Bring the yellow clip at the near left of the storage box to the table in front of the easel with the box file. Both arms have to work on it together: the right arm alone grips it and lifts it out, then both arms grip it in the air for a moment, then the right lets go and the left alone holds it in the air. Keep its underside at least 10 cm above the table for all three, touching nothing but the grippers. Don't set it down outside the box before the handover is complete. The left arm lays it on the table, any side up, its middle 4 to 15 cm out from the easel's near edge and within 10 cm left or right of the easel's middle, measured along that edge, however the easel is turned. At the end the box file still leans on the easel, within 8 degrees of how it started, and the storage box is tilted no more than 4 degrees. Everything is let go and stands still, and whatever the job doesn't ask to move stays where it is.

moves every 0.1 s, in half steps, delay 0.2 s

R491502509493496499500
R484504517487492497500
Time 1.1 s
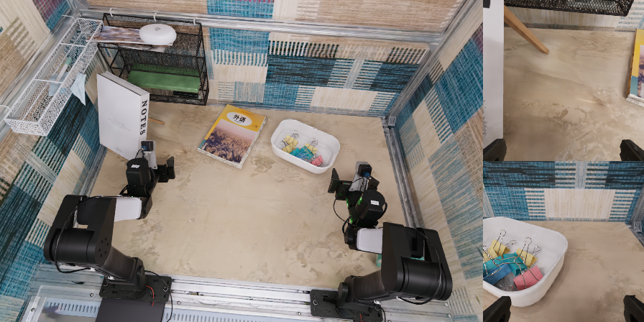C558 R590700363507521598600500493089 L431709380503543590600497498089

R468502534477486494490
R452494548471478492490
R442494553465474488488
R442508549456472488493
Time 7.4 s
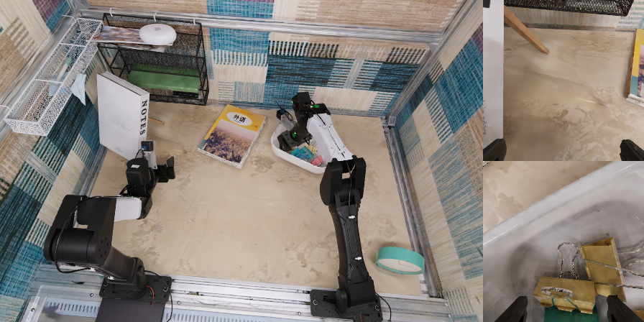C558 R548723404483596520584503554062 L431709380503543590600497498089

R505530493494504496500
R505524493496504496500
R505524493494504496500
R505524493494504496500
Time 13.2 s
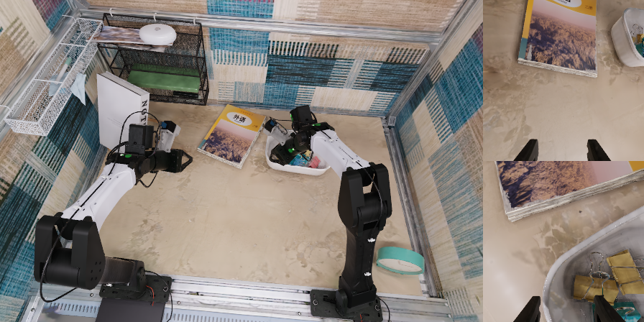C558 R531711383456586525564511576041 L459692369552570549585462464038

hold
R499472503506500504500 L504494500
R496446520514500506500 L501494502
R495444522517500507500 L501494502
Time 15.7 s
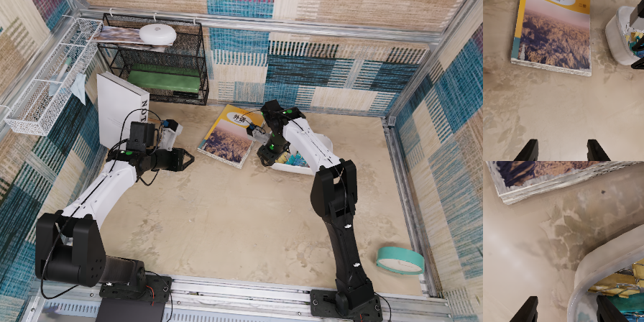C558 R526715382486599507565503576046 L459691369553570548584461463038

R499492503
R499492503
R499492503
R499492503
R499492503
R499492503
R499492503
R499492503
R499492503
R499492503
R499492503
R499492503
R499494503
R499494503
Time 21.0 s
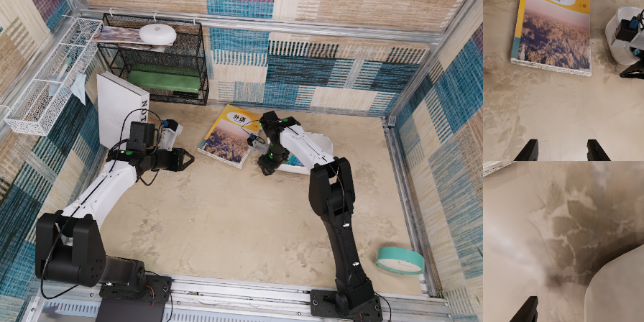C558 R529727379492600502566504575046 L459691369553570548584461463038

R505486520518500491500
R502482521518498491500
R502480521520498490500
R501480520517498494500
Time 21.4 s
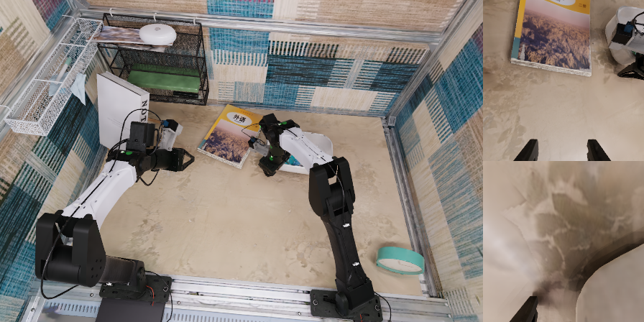C558 R530730380496600504566499575046 L459691369553570548584461463038

R499478516513500496500
R498466514510500502500
R499456512509500505500
R499436512509500509500
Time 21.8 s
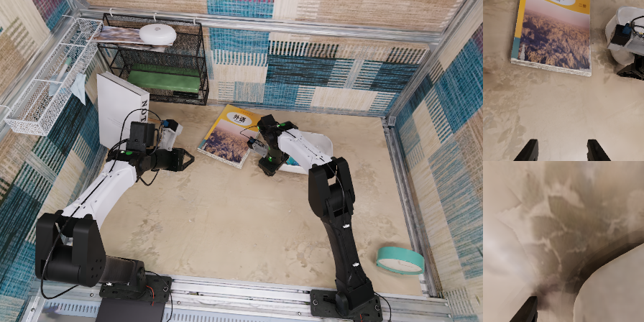C558 R531730380499600508565495576046 L459691369553570548584461463038

R498416510508500512500
R496392511511500517500
R496374511511500522500
R502370508510502524500
R505374506505502524500
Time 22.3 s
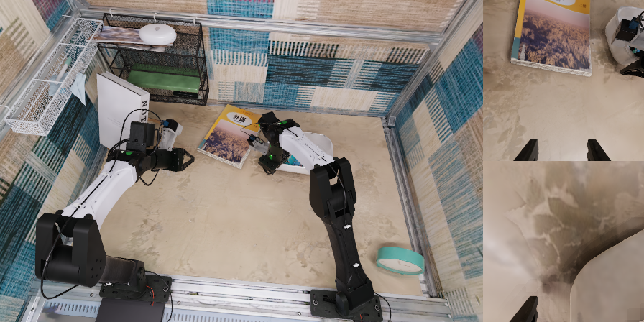C558 R531725381497600509566495575046 L459691369553570548584461463038

R519404511503504519506
R529430517503504514506
R524456508500502509500
R524470508499500507506
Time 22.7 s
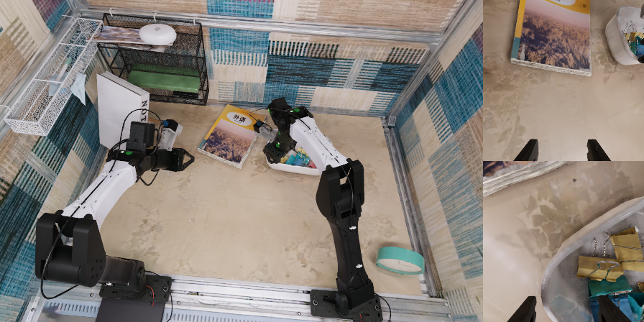C558 R533712384489599512569499572050 L459691369553570548584461463038

R519478511499498507506
R516482514501498506500
R513490513
R508500507497498504500
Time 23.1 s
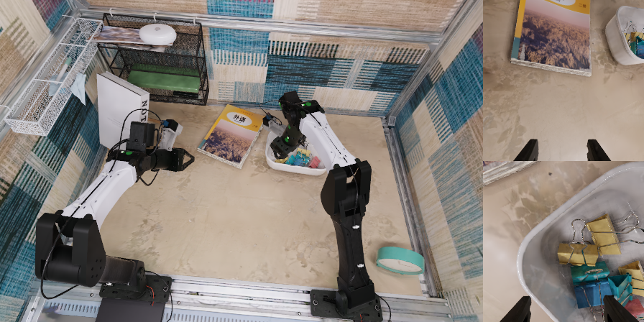C558 R539708386488598513572500569056 L459691369553570548584461463038

R508502507
R508500507
R509498509498498505500
R510496511
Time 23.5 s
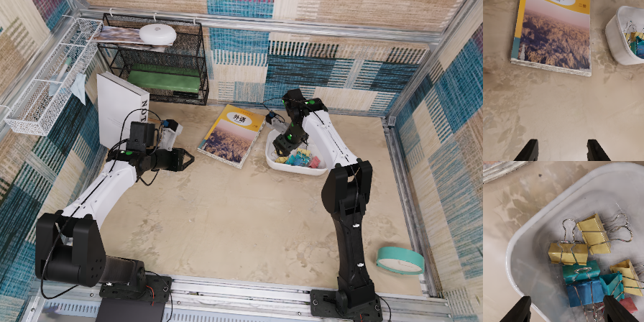C558 R541708388488598513573500568057 L459691369553570548584461463038

R507496510
R501496506
R496498500
R495498498
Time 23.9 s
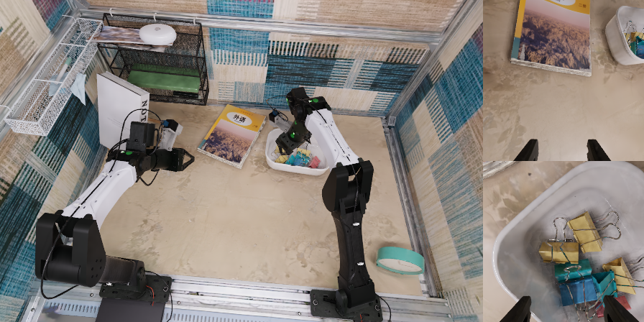C558 R544708390488598514574500567057 L459691369553570548584461463038

R493498499
R496498500
R496498500
hold
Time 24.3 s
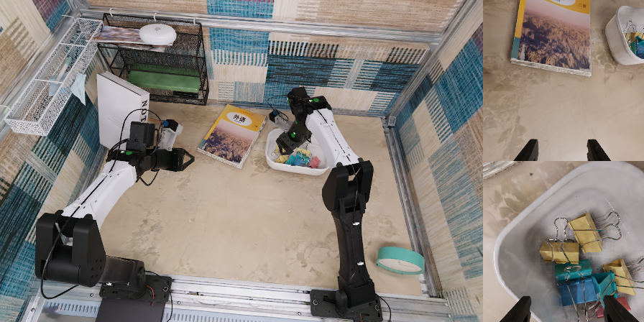C558 R543707390487598513573501568057 L459691369553570548584461463038

hold
hold
hold
R496512502500502496500
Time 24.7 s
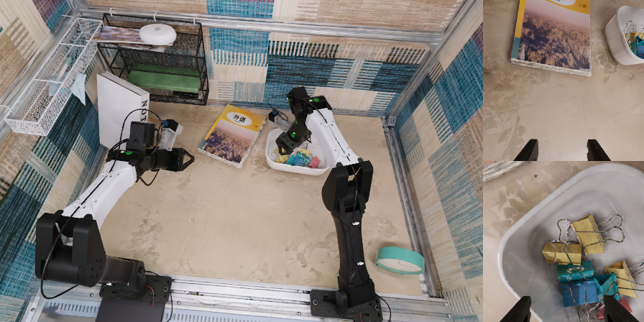C558 R543707390485598512572502569057 L459691369553570548584461463038

R491524504499500494500
R487542504499498489500
R483554506498496483500
R483556506498496483500
R486554507497498486500
R494536510500500491500
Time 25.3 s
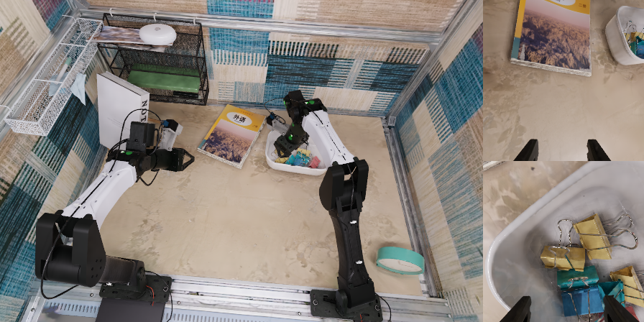C558 R542713389489599509571502570057 L459691369553570548584461463038

R500524513503502492500
R501520511501502493500
R500520509501502493500
R501520506499502494500
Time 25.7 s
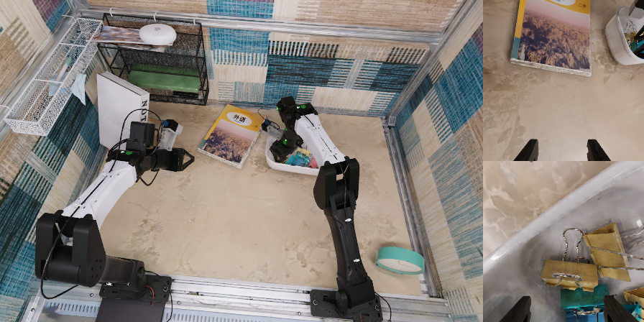C558 R540720390492599506570501571057 L459691369553570548584461463038

R502516504
R502514504
R503514501499502494500
R503518501497502495500
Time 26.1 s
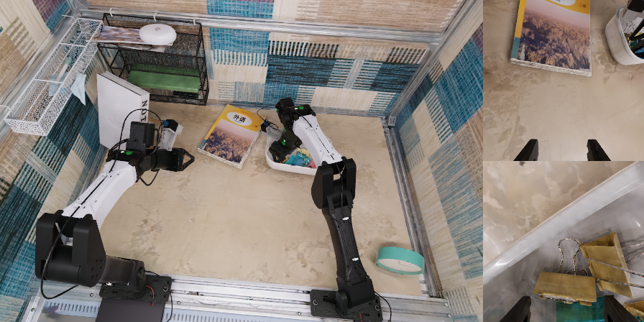C558 R540723391492600506570501571057 L459691369553570548584461463038

R501518502497502495500
R502512499497502495500
R504508496499502494500
R504508496499502494500
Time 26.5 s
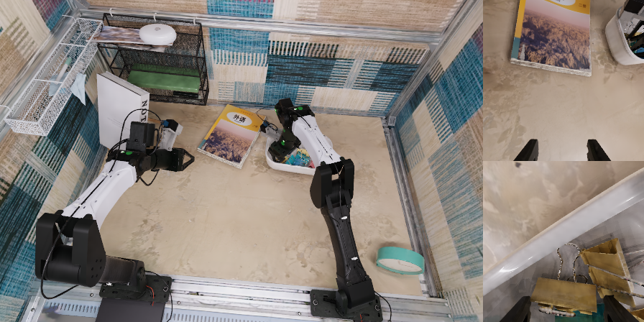C558 R540725392492600505570502571057 L459691369553570548584461463038

R504508496499502494500
R504508496499502494500
R504508496499502494500
R504508496
R505506497
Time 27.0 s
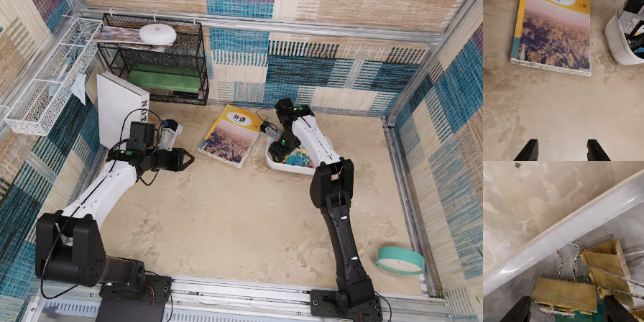C558 R539725392492600505570502571057 L459691369553570548584461463038

R507502501
R507502501
R504498500497500499505
R502492499496500502505
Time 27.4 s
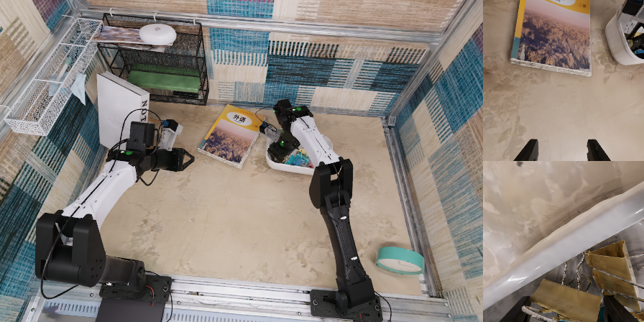C558 R539725391493600505570502571057 L459691369553570548584461463038

R498488496495500507500
R496484496494500510500
R494484496494500510500
R492486497496500511500
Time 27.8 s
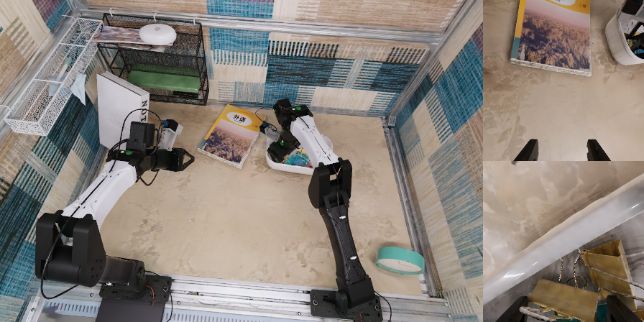C558 R540725392494600504570501571061 L459691369553570548584461463038

R494492492495500509500
R495492489495500509500
R492482497500500509500
R492478502501500511500
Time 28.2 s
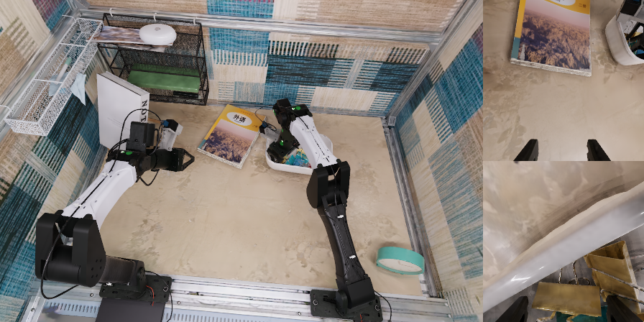C558 R539726391494600502570503571061 L459691369553570548584461463038

R492478502502498508500
R494480501502498508500
R496484502
R499488503
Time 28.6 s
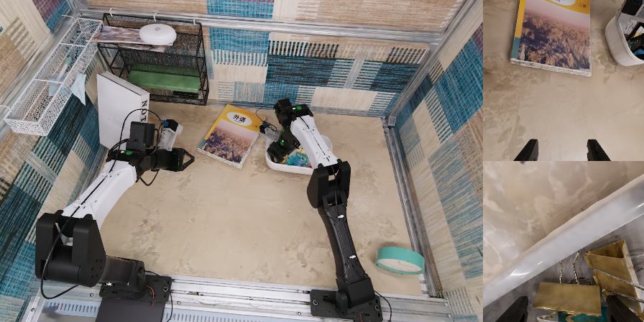C558 R539725391491600501571505571061 L459691369553570548584461463038

R502488504
R502488504
R502488504
R502490504
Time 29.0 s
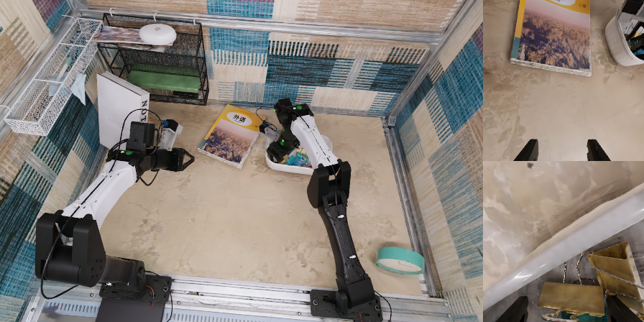C558 R538725390490599501570507571061 L459691369553570548584461463038

R502492504
R502492504
R501496502
hold
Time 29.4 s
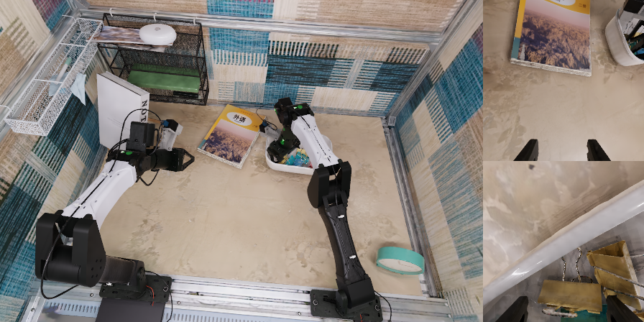C558 R538724391489599501570507571061 L459691369553570548584461463038

hold
hold
R500510500
R500510500
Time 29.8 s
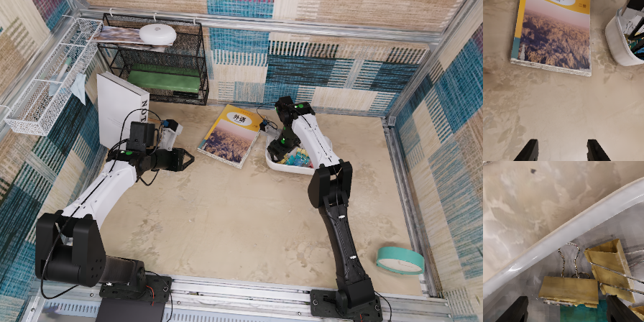C558 R538722391489599502570506571061 L459691369553570548584461463038

R500508500
R500508500
R501508502
R503514501500498496500
R503520501500494496500
R504526500502490495500
R504526500502488495500
R503512501503490496500
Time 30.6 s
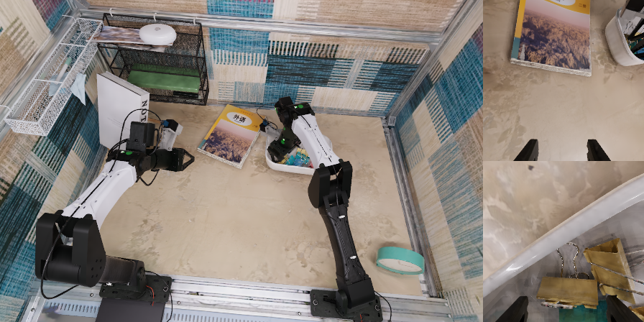C558 R539724391490599502569505572061 L459691369553570548584461463038

R502502504503494496500
hold
hold
R503504501
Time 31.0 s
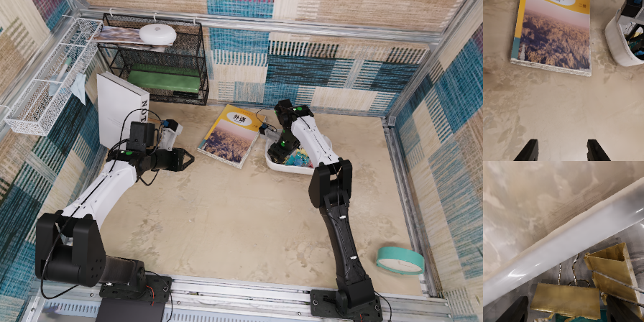C558 R539726391491600502567505574061 L459691369553570548584461463038

R503506501
R502510499
R502512499
R502512499
R502512499
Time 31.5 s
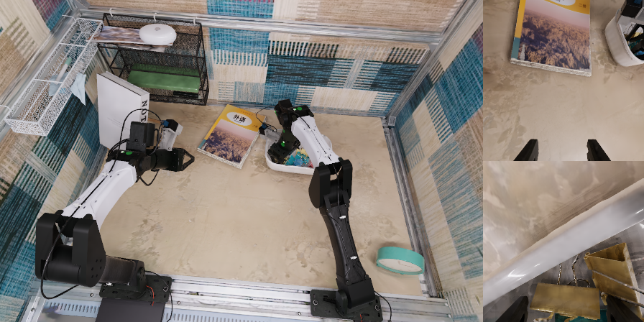C558 R539726391491600502567505574061 L459691369553570548584461463038

R502512499
R502512499
R502512499
R502510499499498498495
R502510499499498498495
